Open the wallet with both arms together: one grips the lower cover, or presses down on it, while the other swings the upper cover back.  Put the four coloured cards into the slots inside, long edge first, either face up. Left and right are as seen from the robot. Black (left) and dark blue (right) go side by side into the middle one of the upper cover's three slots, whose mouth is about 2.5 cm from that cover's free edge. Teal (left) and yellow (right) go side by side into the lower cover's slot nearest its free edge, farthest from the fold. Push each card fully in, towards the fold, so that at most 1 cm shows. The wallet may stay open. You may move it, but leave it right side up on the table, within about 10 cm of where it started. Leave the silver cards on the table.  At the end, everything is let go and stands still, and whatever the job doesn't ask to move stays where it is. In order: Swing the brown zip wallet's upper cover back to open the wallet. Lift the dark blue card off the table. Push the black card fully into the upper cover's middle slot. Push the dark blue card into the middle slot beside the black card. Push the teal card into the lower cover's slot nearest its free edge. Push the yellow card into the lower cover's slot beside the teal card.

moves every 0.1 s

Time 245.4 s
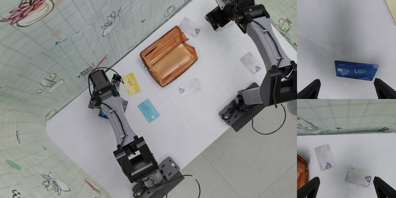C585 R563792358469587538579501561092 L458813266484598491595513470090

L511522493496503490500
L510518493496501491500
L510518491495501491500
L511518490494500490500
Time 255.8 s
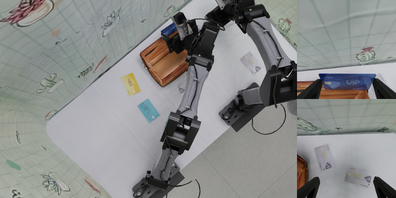C585 R563792358470587539579501561092 L521788339446555564580509559085

L494522505494500501500
L495521504494501501500
L496519502494501501500
L496518502495501500500
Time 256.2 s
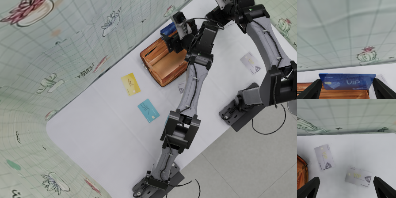C585 R563792358470587539579501561092 L520789340446555564580510559085

L496518502495501500500
L496518502495501500500
L497516502495500501500
L499511502497500501500
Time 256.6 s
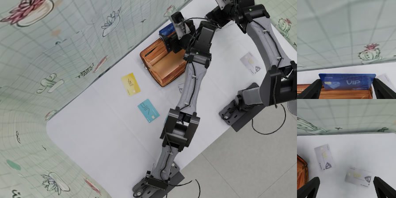C585 R563792358470587539579501561092 L519793340446557562580512559085

L501504501
L501498500
L501496500
L501496500
L500496500
L501496500
L501496500
L501496500
L500497500
L500497500
L501499499500500500500
L501500498
L501502497499501500500
L501504497
L501506496498501500500
L501508495
L501509495497501500500
L502510495497501500500
L503511495497501500500
L504512494496502500500
L505513494496502501500
L505514493496502501500
L505514493496502501500
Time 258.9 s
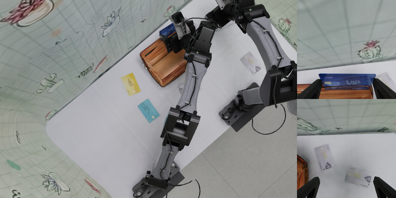C585 R563792358470587539579501561092 L520794340446558561580513558085

L504514493496501501500
L503513494496501501500
L502513494496501501500
L502513494496501501500
L502513494496501501500
L502512495497501501500
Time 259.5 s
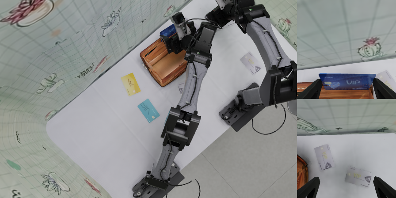C585 R563792358470587539579501561092 L520796339446558561581515557085

L501510496
L501506498
L500505498
L500504498
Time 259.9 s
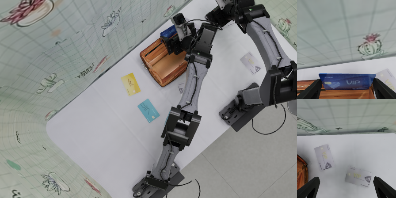C585 R563792358470587539579501561092 L520796339446558561581515557085

L500504498
L500504498
L500504498
L500503498
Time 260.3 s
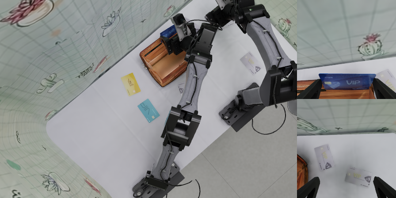C585 R563792358470587539579501561092 L520797339446558561581515557085

L501503498
L501503498
L501503499
L501503499
L501502499
L500502499
L500502499
L500502499
L500502499
L500502499
L500502499
L500502499
L500504498499498496500
L499506496498496492500
L499508495498494490500
L498507497499494489500
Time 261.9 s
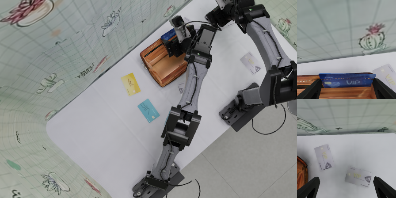C585 R563792358470587539579501561092 L521800336449564557581513558085

L497502501501494491500
L497498505503494492500
L496494508504495495500
L496493509504496497500
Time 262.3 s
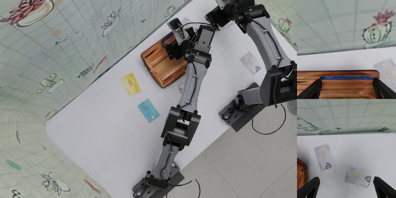C585 R563792358470587539579501561092 L522803334451569553580510560085

L496492510505497498500
L496492510505497499500
L496492511505497499500
L496492511505497499500
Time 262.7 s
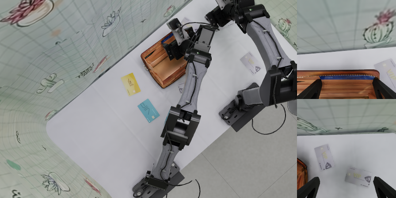C585 R563792358470587539579501561092 L522803334451570552579509561085

L497492510505498499500
L497491509505499500500
L498491508505499500500
L498491508505499500500
L498491508505499500500
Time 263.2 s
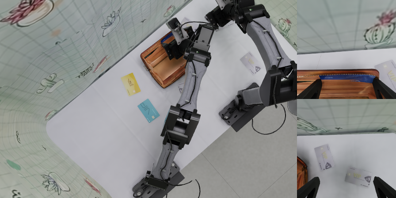C585 R563792358470587539579501561092 L521803334451570552578509561085

L499491507505499500500
L499492506504499500500
L500492506504500500500
L500493505503500500500
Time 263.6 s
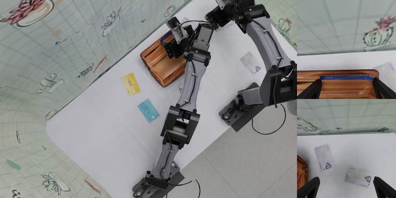C585 R563792358470587539579501561092 L521802335452569553578507562085

L500495503
L500496501
L500497501
hold
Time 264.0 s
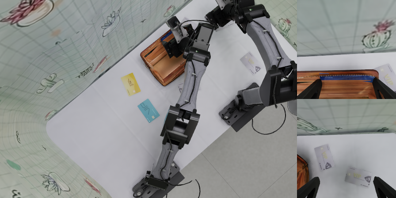C585 R563792358470587539579501561092 L521802336452569554578506562085

hold
hold
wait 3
L500499499500500501514
L500499499500500501506
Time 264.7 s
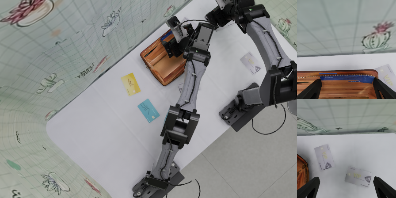C585 R563792358470587539579501561092 L521801337451568555578506563089

L500494500
L500491500
L496488503
L491491502496500503500
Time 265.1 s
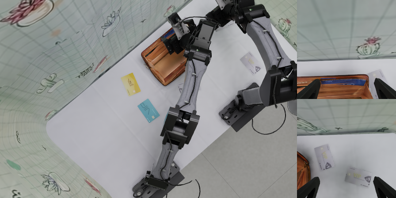C585 R563792358470587539579501561092 L521795340452565559578501563091

L486496502494500505500
L482503501491500506500
L483511499489500506500
L486514497489500506500
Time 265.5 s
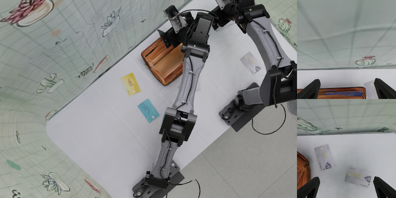C585 R563792358470587539579501561092 L518788344449562560577502564091

L490517493489501505500
L494519491490501503500
L496520491490501502500
L497520491491501502500
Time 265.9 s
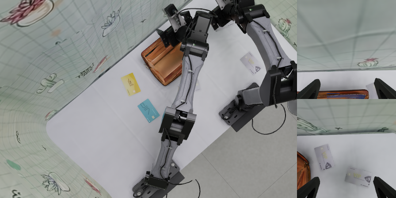C585 R563792358470587539579501561092 L516788344448562559577504564091

L497519492491501502500
L497519492492500502500
L497518493492500501500
L498513495495500501500
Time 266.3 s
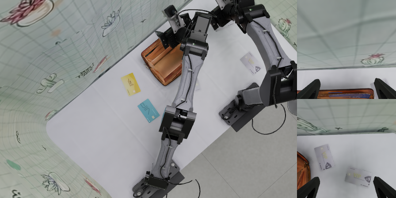C585 R563792358470587539579501561092 L516792343447564555577510563091

L499506497
hold
hold
hold
L501501499500500499478
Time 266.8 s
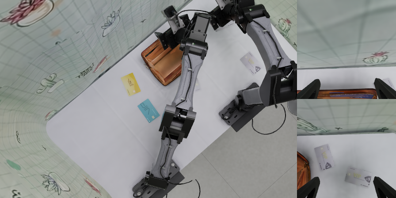C585 R563792358470587539579501561092 L515793342447565554577511563086

L502503498500500499478
L503505497500499499466
L503506497500499499478
L504505497501499499468
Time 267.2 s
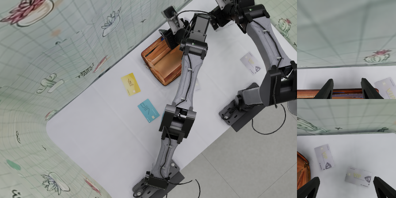C585 R563792358470587539579501561092 L515794342446565553577512563043

L504506497502498500479
L504504498502499499489
L504497501504498499500
L504494503505498499500
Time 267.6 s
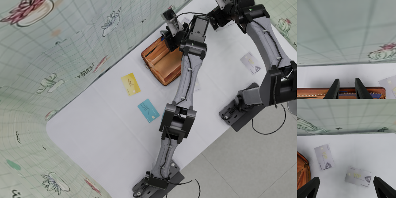C585 R563792358470587539579501561092 L515797340446567551576514563027

L504493504505499499500
L504493504505499499500
L504493504505499499500
L504493503505499499500
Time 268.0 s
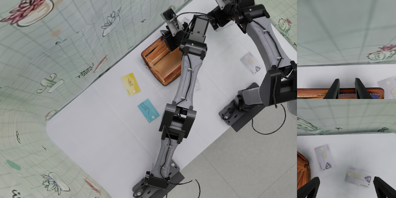C585 R563792358470587539579501561092 L515797341446566552576513564027

L503494502504499499500
L503495501
L502495500
L500495500
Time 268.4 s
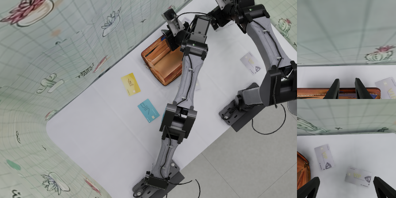C585 R563792358470587539579501561092 L516797341446565553576511564027

L499495499
L499495499
L499495499
L500494500
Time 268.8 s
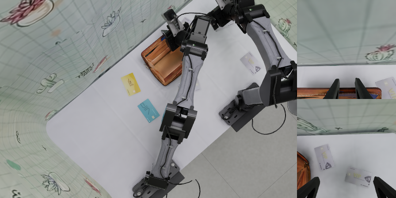C585 R563792358470587539579501561092 L516797341446565553576511564027

L500494500
L500495500
L500497500
hold
